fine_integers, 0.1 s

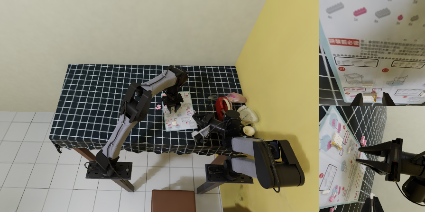R 247 -126 97, 55 79 -27, 16 22 96, 4. L 316 -21 36, -27 -8 -96, 23 -97 1, 26. Camera -174 30 879, 52 2 -85, 3 -100 -1
24689,-12645,9726,6763,21536,16293,351,31585,-2123,3640,30465,3473,-4310,2600

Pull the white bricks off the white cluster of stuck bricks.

24687,-12651,9711,6770,21538,16291,140,29935,836,8202,30862,2594,-4149,2620
